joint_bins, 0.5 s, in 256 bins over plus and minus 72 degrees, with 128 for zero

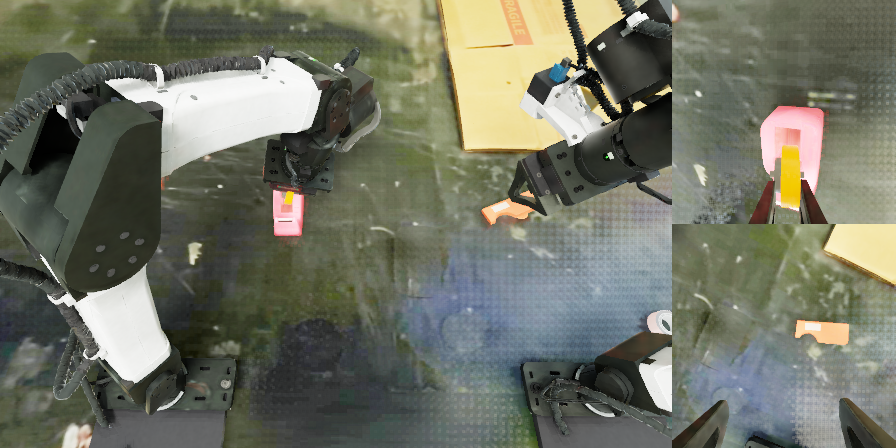R joints 26 71 69 -70 1 1, 232 -200 198, 30 13 -95, 42 -91 1, 78. L joints -38 110 81 -65 -19 -38, 301 144 75, 16 30 -94, 1 -95 -30, 17. Camera -30 61 595, 45 1 -89, 1 -100 0

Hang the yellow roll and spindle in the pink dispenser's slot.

128 128 128 128 128 128 212 130 124 123 136 135 132 31
